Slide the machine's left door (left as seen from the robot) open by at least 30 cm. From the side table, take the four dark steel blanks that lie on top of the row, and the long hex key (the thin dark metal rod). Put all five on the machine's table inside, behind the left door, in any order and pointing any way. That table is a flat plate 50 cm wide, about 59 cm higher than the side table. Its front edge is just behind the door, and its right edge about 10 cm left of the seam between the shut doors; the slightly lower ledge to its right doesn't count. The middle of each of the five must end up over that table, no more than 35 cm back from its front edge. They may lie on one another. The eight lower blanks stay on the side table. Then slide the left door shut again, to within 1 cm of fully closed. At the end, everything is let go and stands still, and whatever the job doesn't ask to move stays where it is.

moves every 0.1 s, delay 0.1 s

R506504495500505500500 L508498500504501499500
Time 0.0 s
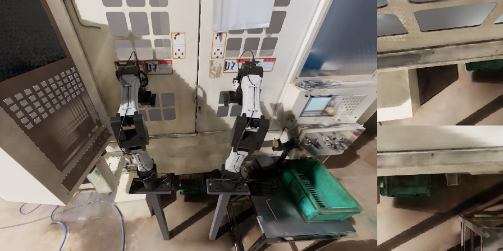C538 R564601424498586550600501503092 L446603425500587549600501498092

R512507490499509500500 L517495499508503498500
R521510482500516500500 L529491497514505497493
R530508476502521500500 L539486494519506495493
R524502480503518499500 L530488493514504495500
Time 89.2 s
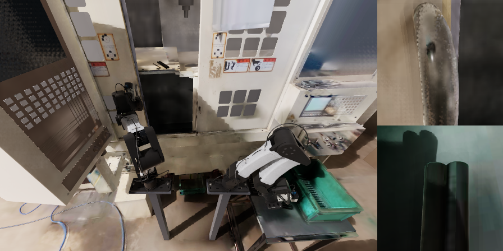C538 R623703341558581494488501401023 L432598443507508599600502493012

R505460498499495496490 L461500497499482499490
R507459499499495495490 L461500497498482499490
R509456502499494493490 L461500496498482499490
R512453504499494492490 L461500497499482499490
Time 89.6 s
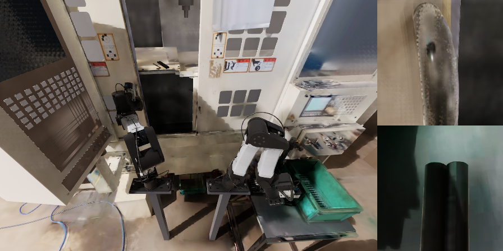C538 R620694341554584496491501400023 L432598443507508599600502493012

R512449509499493492490 L461500497499482499490
R511447513499492491490 L461500497498482499490
R510444519499491490490 L461500497498482499490
R508442523499490490490 L461500497499482499490
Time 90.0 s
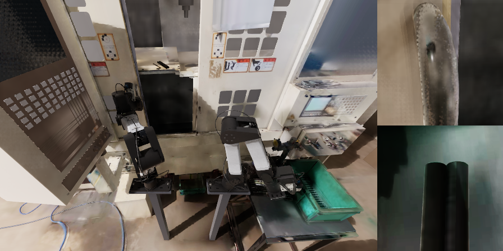C538 R618683344554584498495501400023 L432598443507508599600502493012

R506439528500490490490 L461500497499482499490
R504435532500491490490 L461500497498482499490
R502431536501492490490 L461500497498482499490
R500428538501493489490 L461500497499482499490
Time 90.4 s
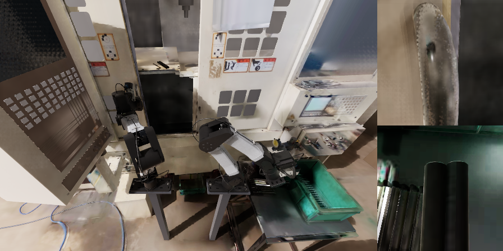C538 R615668355554584507510502401023 L432598443507508599600502493012

R496428539502493489490 L461500497499482499490
R493430540502493489490 L461500497498482499490
R489432540503492489490 L461500497498482499490
R486433540504492489490 L461500497499482499490
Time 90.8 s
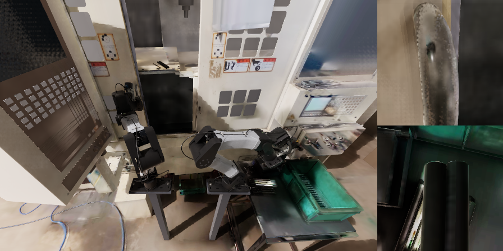C538 R611650371556582516526501403023 L432598443507508599600502493012

R483434539505491489490 L461500497499482499490
R481434539507491489490 L461500497498482499490
R479436539507489489490 L461500497498482499490
R477439539508488490490 L461500497499482499490
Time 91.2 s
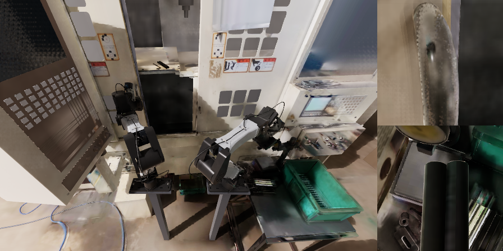C538 R602632387556577529545502410023 L432598443507508599600502493012

R474442538508487491490 L461500497499482499490
R472444538508486491490 L461500497498482499490
R471444537509485491490 L461500497498482499490
R470445536509484491490 L461500497499482499490
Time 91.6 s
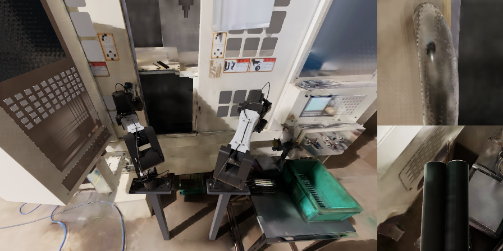C538 R591617403552572547565503424023 L432598443507508599600502493012

R467446533510483492490 L461500497499482499490
R465447532510482492490 L461500497498482499490
R463448528511482493490 L461500497498482499490
R462448526511482493490 L461500497499482499490
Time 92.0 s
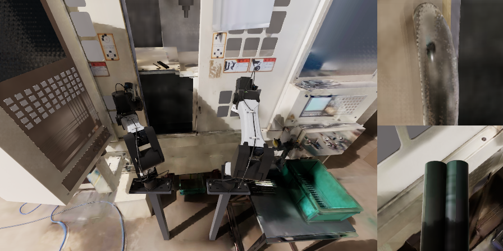C538 R577603417542565564582504443023 L432598443507508599600502493012

R460449522512481493490 L461500497499482499490
R459448520513481493490 L461500497498482499490
R457448516514480493490 L461500497498482499490
R455448514515480494490 L461500497499482499490
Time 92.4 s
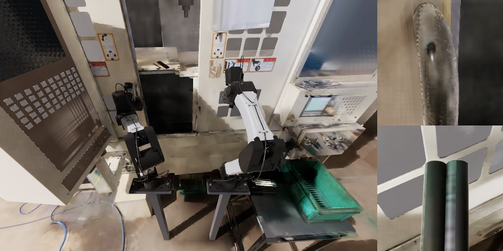C538 R561591427526557578594505465023 L432598443507508599600502493012

R460453509514482495490 L461500497499482499490
R465458505513485496490 L461500497498482499490
R468462502513487497490 L461500497498482499490
R468462501513487497490 L461500497499482499490
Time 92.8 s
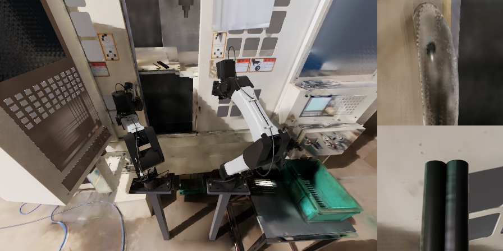C538 R545581432508547588599505488023 L432598443507508599600502493012

R469462500513487498490 L461499497499482499490
R469461500513488498490 L461500497498482499490
R482469498510492498490 L461500497498482499490
R481468500510492499490 L461500497499482499490
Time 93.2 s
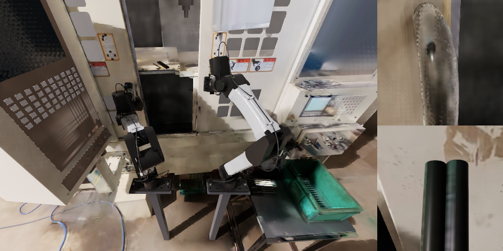C538 R532574434494539592600505504023 L432598443507508599600502493012

R478466502512490499490 L461500497499482499490
R469460503514487500490 L461500497498482499490
R479469499510490500490 L461500497498482499490
R477468501510489500490 L461500497499482499490
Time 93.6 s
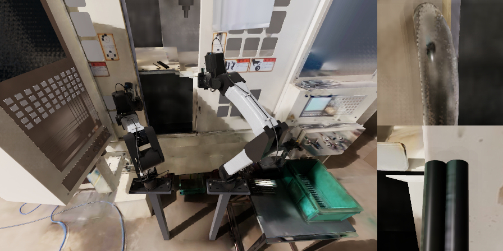C538 R523568437485531594599503514023 L432598443507508599600502493012

R474465504512488501490 L461500497499482499490
R467459506514486502490 L461500496498482499490
R475468502510488501490 L461500497498482499490
R476468504510488501490 L461500497499482499490
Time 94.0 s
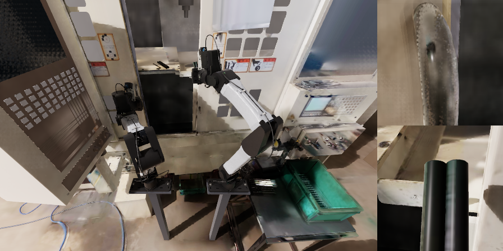C538 R514563441475524594597503525023 L432598443507508599600502493012

R475463508512488502490 L461500497499482499490
R471458512514487503490 L461500497498482499490
R478466507511488502490 L461500497498482499490
R479468510511489502490 L461500496499482499490
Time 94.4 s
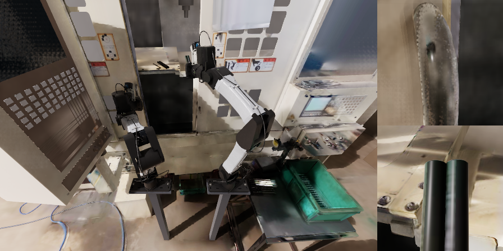C538 R505557448466517592594502535023 L432598443507508599600502493012

R480464514512490503490 L461500497499482499490
R478459519513489505490 L461500497498482499490
R485466513511491503490 L461500497498482499490
R486469515511492503490 L461499497499482499490
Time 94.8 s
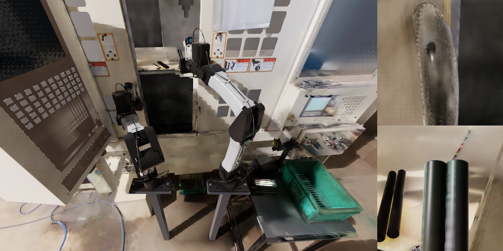C538 R495552455456509589590502544023 L432598443507508599600502493012

R485467517511493503490 L461500497499482499490
R483463522512492504490 L461500497498482499490
R484470522511494503490 L461500497498482499490
R487474519510495503490 L461500497499482499490
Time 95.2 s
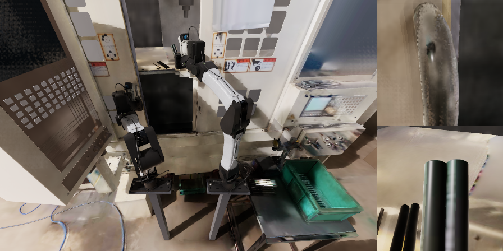C538 R487548465450503587587502550023 L432598443507508599600502493012

R491477514508497502490 L461500497499482499490
R497475508508498502490 L461500497498482499490
R501474504508499503490 L461500497498482499490
R503474502508499502490 L461500497499482499490
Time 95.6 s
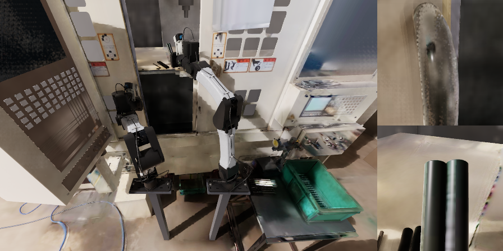C538 R481549472448500585585502552023 L432598443507508599600502493012

R503475502508499502490 L461500497499482499490
R503477501507499502490 L461500497498482499490
R504479501506499502490 L461500497498482499490
R506478499506500502490 L461500497499482499490
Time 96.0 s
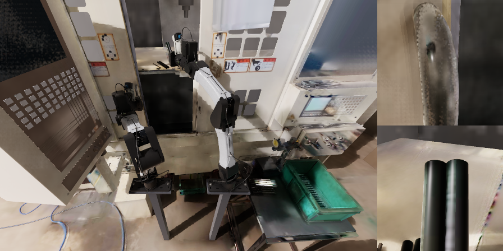C538 R479548475447498585585502553023 L432598443507508599600502493012

R506478499506500502490 L461500497499482499490
R506478499506500502490 L461500497498482499490
R506479499506500501490 L461500497498482499490
R507481497505500501490 L461500497499482499490
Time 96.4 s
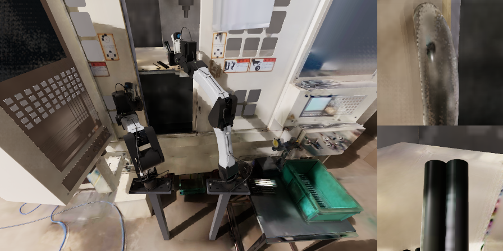C538 R478548477447497585585502553023 L432598443507508599600502493012

R508481496505500501490 L461500497499482499490
R509481494505500501490 L461500497498482499490
R509480494505500501490 L461500497498482499490
R509481494505500501490 L461499497499482499490
R509480494505500501490 L461500497499482499490
R509481494505500501490 L461500496498482499490
R509480494505500501490 L461500497498482499490
R509481494505500501490 L461500497499482499490
R509481494505500501490 L461500497499482499490
R509481494505500501490 L461500497498482499490
R509481494505500501490 L461500497498482499490
R509481494505500501490 L461500497499482499490
R508482494505500501490 L461499497499482499490
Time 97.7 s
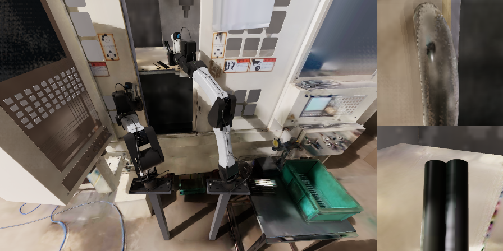C538 R478547478447496585585502553023 L432598443507508599600502493012

R507484494504500501490 L461500497498482499490
R504488494 L461500497498482499490
R503489494 L461500497499482499490
R503490494 L461500497499482499490
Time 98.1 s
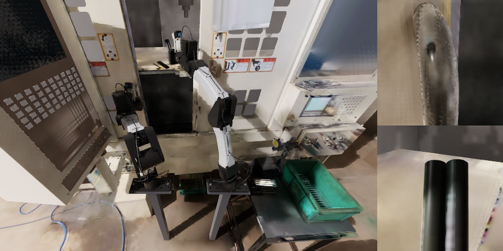C538 R479546478447495585585501553023 L432598443507508599600502493012

R503491495 L461500497498482499490
R503491495 L461500497498482499490
R503491495 L461500497499482499490
R503491494 L461500497499482499490
R503491495 L461500497498482499490
R503491495 L461500497498482499490
R503491495 L461500497499482499490
R501500499499500499507 L461500497499482499490
R498509502495500497500 L461500497498482499490
R496520507492500495500 L461500497498482499490
R492531513490500494500 L461500497499482499490
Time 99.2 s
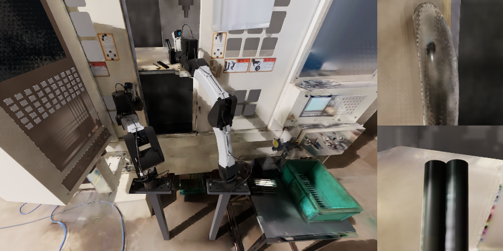C538 R479545477447497585585501553023 L432598443507508599600502493012

R490541517489500493500 L461500497499482499490
R489544518489500493500 L461500497498482499490
R491539514491499494500 L461500497498482499490
R493534511492499494500 L461500497499482499490
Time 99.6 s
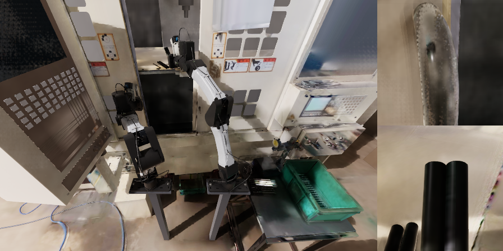C538 R477554480447508585585501553023 L432598443507508599600502493012

R492539512491500494500 L461500497499482499490
R491544514490500494500 L461500497498482499490
R490548516490500493500 L461500497498482499490
R489552518489500493500 L461500497499482499490
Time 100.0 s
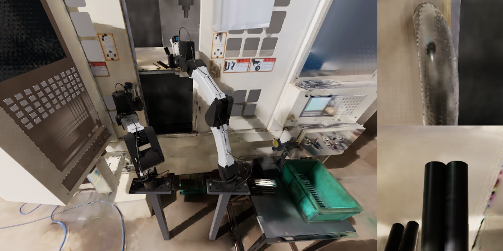C538 R477554480447509584585500553023 L432598443507508599600502493012

R489555519489500493500 L461500497499482499490
R488558520488500493500 L461500497498482499490
R488559520488500493500 L461500497498482499490
R489560518488500492500 L461500497499482499490
R489560518487500492514 L461500497499482499490
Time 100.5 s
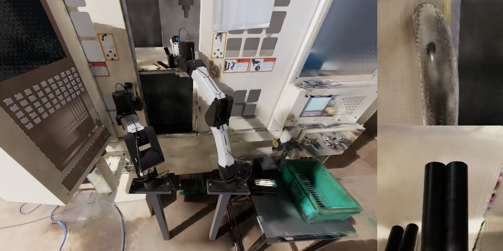C538 R477555481447508584585500553023 L432598443507508599600502493012

R490559516487500492513 L461500497498482499490
R491550514489500493507 L461500497498482499490
R492546513490500494500 L461500497499482499490
R492546512490500494500 L461500497499482499490
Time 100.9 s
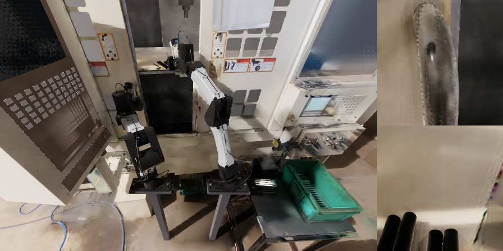C538 R476558482447510584585500553036 L432598443507508599600502493012

R492546512490500494500 L461500497498482499490
R494536508492500495500 L461500497498482499490
R497526504495500497500 L461500496499482499490
R500514499498500499500 L461500497499482499490
